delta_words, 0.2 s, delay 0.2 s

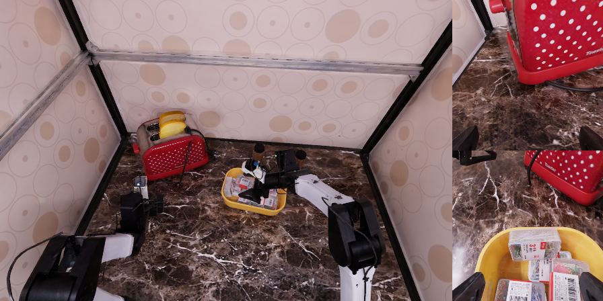R 81 757 485, -83 52 20, 24 1 97, 87. L -284 778 452, -14 43 89, 99 13 9, 94. Camera 859, 1 76 65, 100 -2 0

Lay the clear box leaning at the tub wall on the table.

R left 16 down 12 away 13 tipaway 2 ccw 4 tipright 2 close 1
